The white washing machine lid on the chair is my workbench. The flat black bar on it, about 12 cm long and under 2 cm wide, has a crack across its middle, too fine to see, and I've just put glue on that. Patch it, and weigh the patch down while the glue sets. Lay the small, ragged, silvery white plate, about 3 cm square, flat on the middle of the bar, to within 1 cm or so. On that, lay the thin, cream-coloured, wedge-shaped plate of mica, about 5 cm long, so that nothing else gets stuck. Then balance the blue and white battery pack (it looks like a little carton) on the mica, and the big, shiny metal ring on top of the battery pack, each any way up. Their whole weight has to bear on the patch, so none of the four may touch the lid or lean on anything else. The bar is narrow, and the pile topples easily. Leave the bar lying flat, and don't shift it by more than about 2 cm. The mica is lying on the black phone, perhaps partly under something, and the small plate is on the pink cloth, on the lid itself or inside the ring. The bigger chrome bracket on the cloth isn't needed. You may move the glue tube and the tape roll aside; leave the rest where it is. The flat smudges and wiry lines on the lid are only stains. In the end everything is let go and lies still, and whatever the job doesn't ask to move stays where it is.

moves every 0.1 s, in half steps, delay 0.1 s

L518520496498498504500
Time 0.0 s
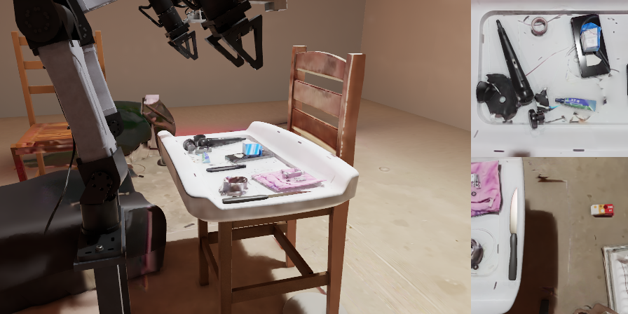C516 R506504421544589512527499404092 L465505557548586518531503405092

L538540493496496508500
L556560489494494512495
L568566493494492512495
L570562497496488508494
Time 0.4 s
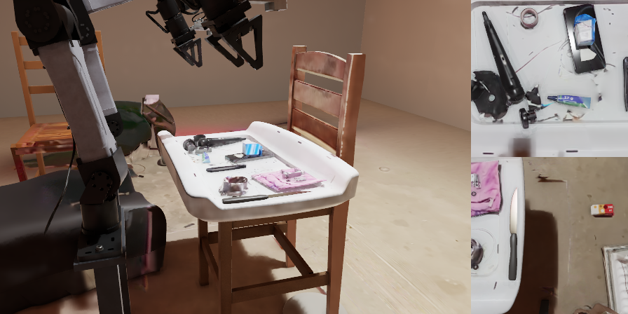C516 R506504421544589512527499404092 L471514554541590514530501404088

L552538501500488502495
L552536501500488502494
L556542499498488504494
L566558495496490508494
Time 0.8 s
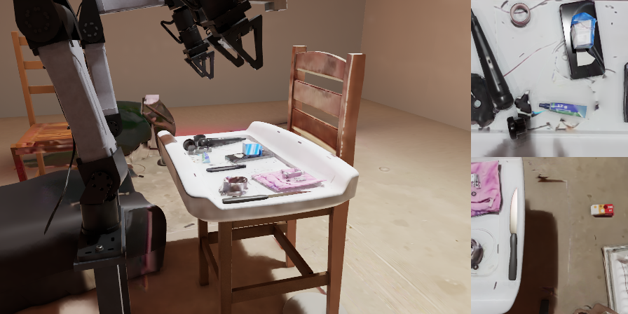C516 R506504421544589512527499404092 L478520553537592514532501405081

L552548497498492506500
L552546497498490506494
L554546495498490506494
L566556491496490508500
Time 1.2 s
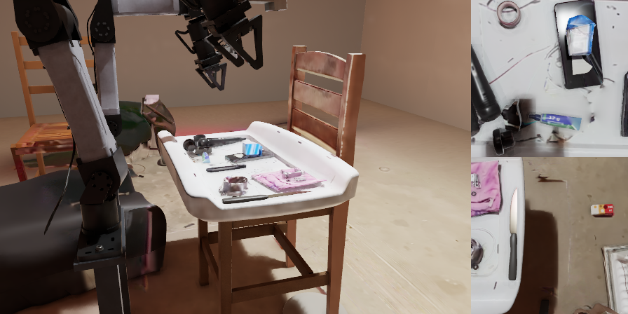C516 R506504421544589512527499404092 L485529552531594512535501406074

L556540493498492504500
L558532495500490502495
L562528495500490500495
L574540493498490504495
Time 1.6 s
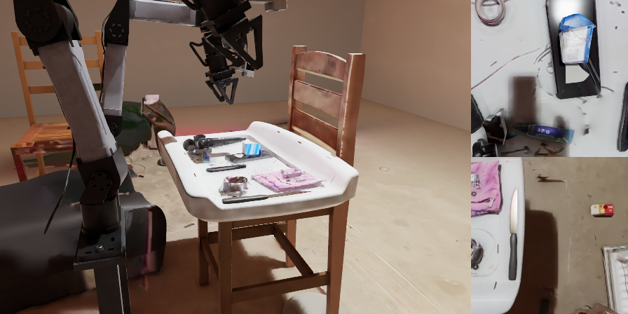C516 R506504421544589512527499404092 L494540550523597510537500407068

L558536495498492504500
L548538495498492504494
L538532495500492502495
L540532495500494500500
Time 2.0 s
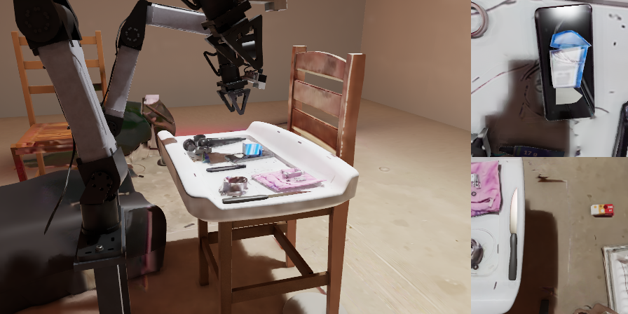C516 R506504421544589512527499404092 L500548549518598508540500408061

L538532495500494502500
L534526496
L528512498
L522510496
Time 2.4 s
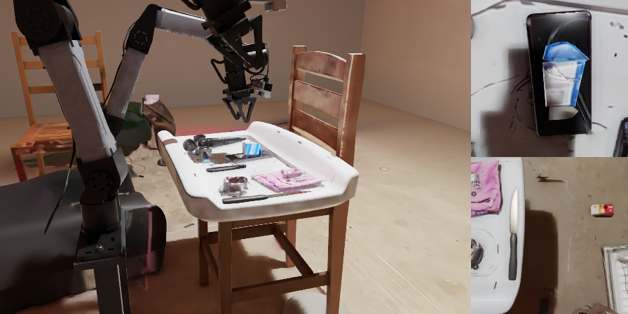C516 R506504421544589512527499404092 L503553549516598507541500409061

L518508498
L516514498
L512520498
L508528496
